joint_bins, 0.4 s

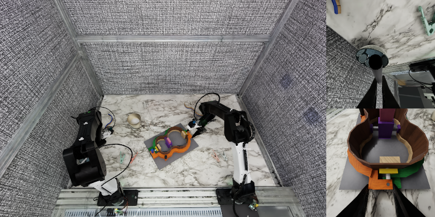R joints 11 136 103 -73 -42 -115, 361 -114 33, -33 62 -71, 87 49 2, 47. L joints 20 91 71 -77 -22 53, 212 446 130, -22 31 -92, -58 -80 -13, 8. Camera -127 75 880, 64 -1 -77, -1 -100 0

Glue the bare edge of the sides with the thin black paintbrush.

128 128 128 128 128 128 7 131 134 122 135 124 131 0
